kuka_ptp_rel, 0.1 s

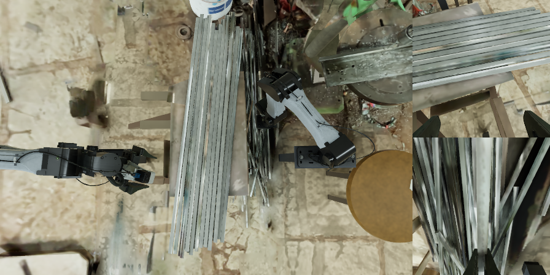R joints 34 187 68 30 -3 34, 179 -269 111, -1 6 -100, -1 -100 -6, 8. L joints -94 27 22 -41 8 8, -39 201 616, -19 -68 -71, -96 28 0, 90. Camera -2 2 1363, 9 2 -100, -2 -100 -2

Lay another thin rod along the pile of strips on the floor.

R: PTP_REL {A1 -0.12, A2 -0.02, A3 0.28, A4 -0.18, A5 -0.05, A6 -0.19}
R: GRIP(0.0)
L: GRIP(90.8)
